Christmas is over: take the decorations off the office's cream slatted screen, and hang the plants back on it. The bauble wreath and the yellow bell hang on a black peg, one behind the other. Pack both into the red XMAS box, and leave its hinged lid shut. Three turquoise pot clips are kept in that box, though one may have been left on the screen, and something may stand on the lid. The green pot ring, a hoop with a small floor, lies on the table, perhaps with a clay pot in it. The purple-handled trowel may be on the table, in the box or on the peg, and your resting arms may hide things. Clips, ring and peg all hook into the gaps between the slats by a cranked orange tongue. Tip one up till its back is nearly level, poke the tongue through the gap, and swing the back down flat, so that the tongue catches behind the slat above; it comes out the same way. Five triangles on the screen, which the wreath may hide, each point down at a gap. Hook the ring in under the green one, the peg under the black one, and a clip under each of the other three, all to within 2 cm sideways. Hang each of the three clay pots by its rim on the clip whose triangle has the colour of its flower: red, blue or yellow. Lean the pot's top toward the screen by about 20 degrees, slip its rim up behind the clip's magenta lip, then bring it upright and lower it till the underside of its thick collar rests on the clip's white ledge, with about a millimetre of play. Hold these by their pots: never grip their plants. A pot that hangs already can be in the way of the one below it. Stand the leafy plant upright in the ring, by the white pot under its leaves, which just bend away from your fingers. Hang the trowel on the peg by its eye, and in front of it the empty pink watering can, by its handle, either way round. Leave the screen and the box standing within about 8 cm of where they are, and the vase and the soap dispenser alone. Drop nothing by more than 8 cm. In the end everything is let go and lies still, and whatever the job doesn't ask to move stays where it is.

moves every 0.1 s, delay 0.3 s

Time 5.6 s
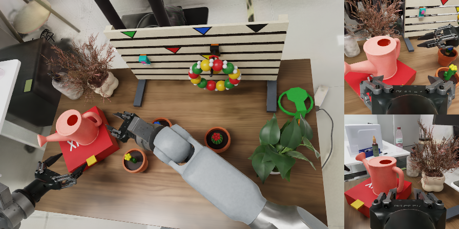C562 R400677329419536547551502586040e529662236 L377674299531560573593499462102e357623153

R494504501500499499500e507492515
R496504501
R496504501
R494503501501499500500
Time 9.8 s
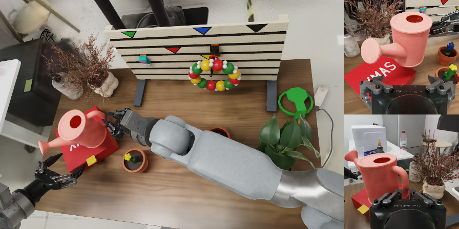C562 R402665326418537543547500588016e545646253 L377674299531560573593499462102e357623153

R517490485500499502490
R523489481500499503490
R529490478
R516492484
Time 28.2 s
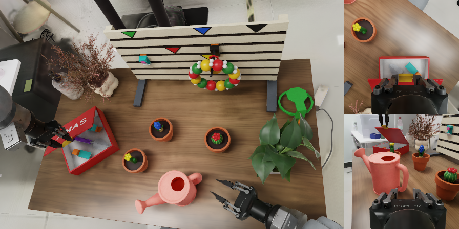C562 R481696274421537549553500585035e590604197 L372668307499600500412499453034e312587242

L498494506502499500490
L498494506
L497493507
L497492508
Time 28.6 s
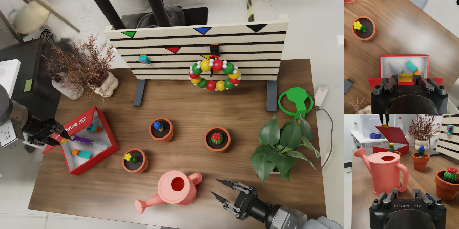C562 R481696274421537549553500585035e590604197 L371667308499600500412499453034e312585242

L497492509502500501490
L497492509
L497492508
L496492509
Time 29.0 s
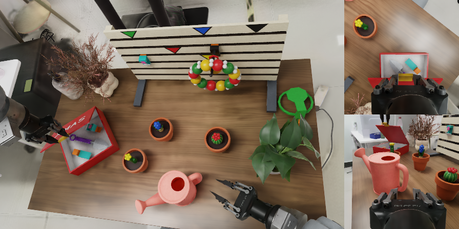C562 R481696274421537549553500585035e590604197 L370665310499600501412500452034e312584242

L497493508
L496492510502500501490
L495490511
L494490512
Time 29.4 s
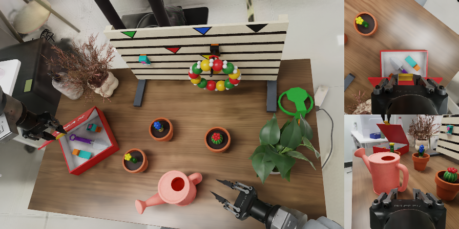C562 R481696274421537549553500585035e590604197 L369663312498600502412499452034e312582243

L495490512502499500490
L493489515503499501490
L492487518503500501490
L489485523504500502490
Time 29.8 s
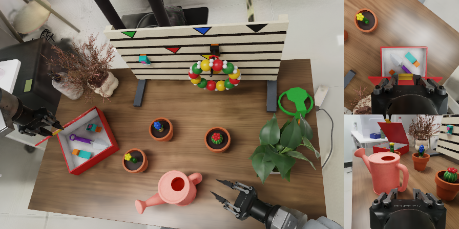C562 R481696274421537549553500585035e590604197 L368660314497600503412499453034e312580244

L487485526505499502490
L485485530506499502490
L484486532506499502490
L484488533506499502490
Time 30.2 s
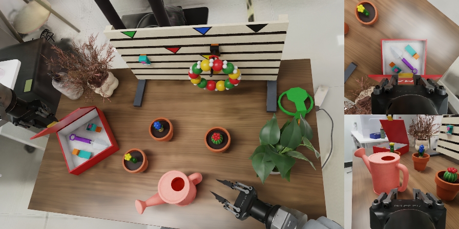C562 R481696274421537549553500585035e590604197 L365656320496600506412499453034e313577245

L484490533506500502490
L484494532505500503490e504489509
L485496532505499503490e505487509
L486498528505499502490
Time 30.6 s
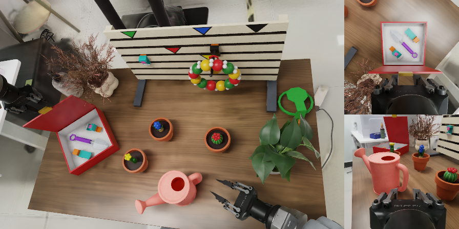C562 R481696274421537549553500585035e590604197 L358651333492599514412499453034e314575248

L487500523504499501490
L490501519503500501490
L495501511
L496501509501500500490
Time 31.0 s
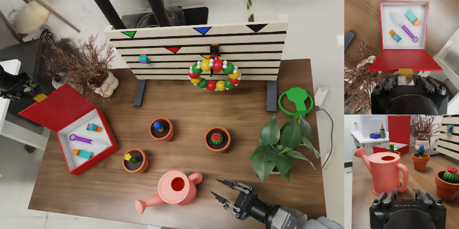C562 R481696274421537549553500585035e590604197 L351650345488597521412499452034e315572251

L495502510502500501490e503490503
L495502510e503489503
L497501507
L497501506501499500490
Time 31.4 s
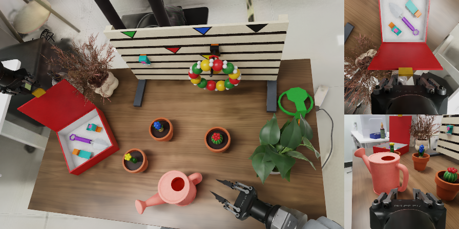C562 R481696274421537549553500585035e590604197 L349650349487596523412499453034e316571253

L497501505
L498502505
L498501506501500500490
L498501505
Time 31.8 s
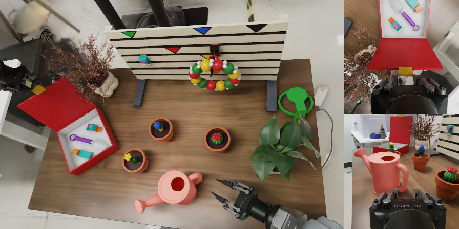C562 R481696274421537549553500585035e590604197 L347651352486596525412499452034e317568254

L499501503e502493500
Le501493500
hold
hold
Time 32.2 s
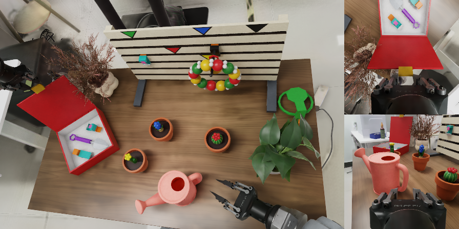C562 R481696274421537549553500585035e590604197 L346651354485595526412499452034e317568255

hold
L501500500500500500525
L501500500500500500525
L501500500501500500523
L500499500501500500508
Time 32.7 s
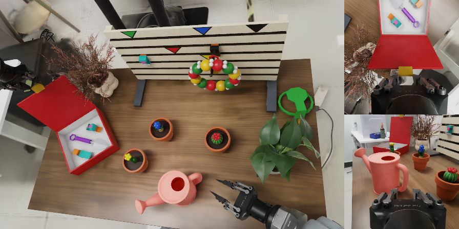C562 R481696274421537549553500585035e590604197 L346651355485595526412499452034e318567255

hold
hold
hold
hold
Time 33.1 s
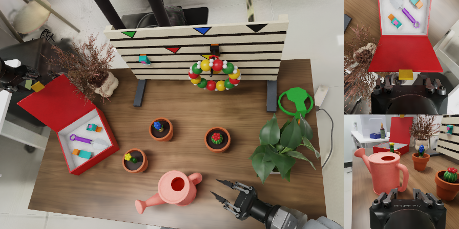C562 R481696274421537549553500585035e590604197 L346652354485595526412500452058e318567254

L503483495
L506467490499499500500
L512487490498493496500
L512517490495488493500
L510535486492487493494
L509534488493487493494
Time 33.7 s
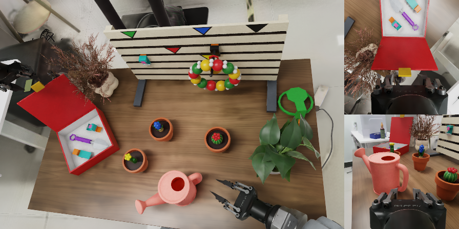C562 R481696274421537549553500585035e590604197 L348645352486596525414500450058e317566254

L506522493496491496500e505493507
L505523493496491497500e506492508
L509527492495488495500
L504524492495491496500
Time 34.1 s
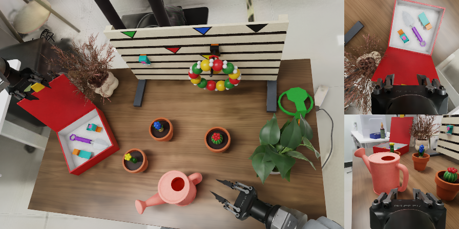C562 R481696274421537549553500585035e590604197 L353655347493599515424504435053e319565257

L503525492496491496494
L509529492496488495494
L506524492496491497500
L505524493496491497500
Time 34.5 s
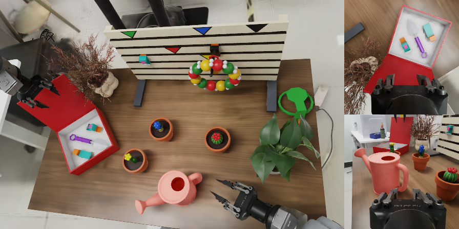C562 R481696274421537549553500585035e590604197 L357664344497600509433505426052e321564260

L509529492495488495500
L505525492495491497500
L503523494496491497500
L506524495497490497500
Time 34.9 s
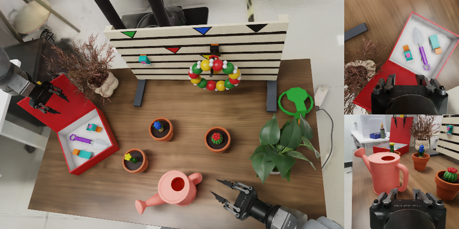C562 R481696274421537549553500585035e590604197 L361674341503600503446505416047e322566263

L504525492497491497500
L502514496498495498500
L500512497498495499500
L502512498498494499500
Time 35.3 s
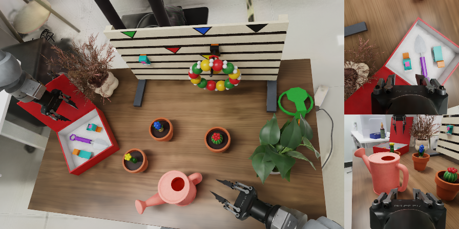C562 R481696274421537549553500585035e590604197 L364684338509600499457502410047e324568266

L502513497498495499500
L501510498499496499500
L501508499499496499500
L501507499499497499500
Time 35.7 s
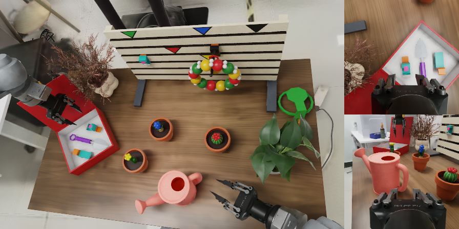C562 R481696274421537549553500585035e590604197 L365688337511599497463501407047e324570268

L500507499500497500500
L500507499500497500500
L502507497499498499500
L501506498
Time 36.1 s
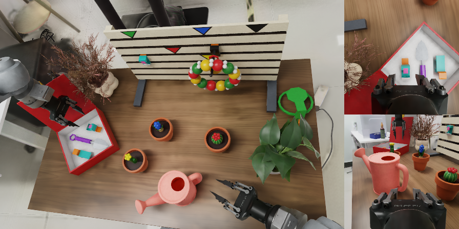C562 R481696274421537549553500585035e590604197 L366691336513599496469500405047e325571269

L500503500
hold
hold
hold
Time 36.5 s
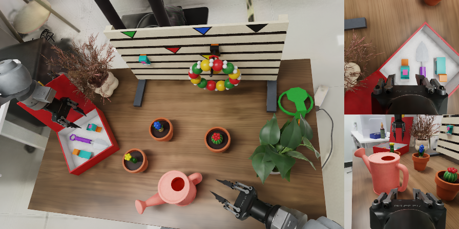C562 R481696274421537549553500585035e590604197 L366693336514599495471500404047e325572269

L501513500
L502522499
L501523496
L499513498
L499511499
L500512500
